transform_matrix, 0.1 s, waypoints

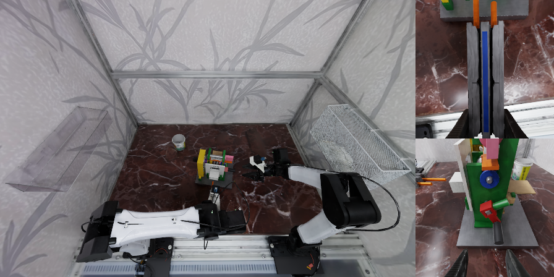R 306 -133 110, 16 93 -34, 99 -17 0, 44. L 98 44 135, 38 -3 -92, -17 -98 -4, 36. Camera -51 61 800, 64 -1 -77, -1 -100 0
right matrix: 0.058 0.986 0.156 0.306 0.339 -0.167 0.926 -0.133 0.939 0.000 -0.344 0.110; gripper: 0.044
left matrix: 0.909 -0.170 0.380 0.098 -0.173 -0.985 -0.026 0.044 0.378 -0.042 -0.925 0.135; gripper: 0.036

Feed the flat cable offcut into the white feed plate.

right matrix: 0.070 0.985 0.158 0.307 0.337 -0.172 0.925 -0.133 0.939 -0.011 -0.344 0.110
left matrix: 0.899 -0.183 0.399 0.105 -0.220 -0.974 0.047 0.052 0.380 -0.130 -0.916 0.123; gripper: 0.025
